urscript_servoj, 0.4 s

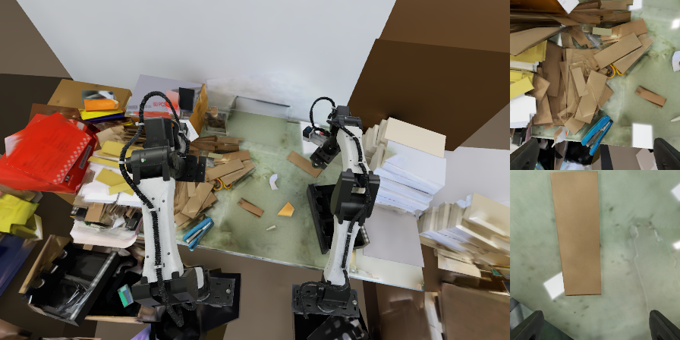R joints -2 135 123 -71 -8 -56, 490 -190 80, 13 14 -98, 81 -59 3, 86. L joints 13 77 97 -83 7 11, 278 246 302, 45 -1 -89, 0 -100 1, 94. Camera -90 30 979, 49 3 -87, 8 -100 1
servoj([-0.0335, 2.3512, 2.1521, -1.2405, -0.1453, -0.9694]) # right
rq_move(23) # right
servoj([0.2279, 1.3508, 1.6977, -1.4559, 0.1149, 0.2002]) # left
rq_move(0) # left

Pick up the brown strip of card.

servoj([-0.0270, 2.3641, 2.1688, -1.2849, -0.1629, -0.9864]) # right
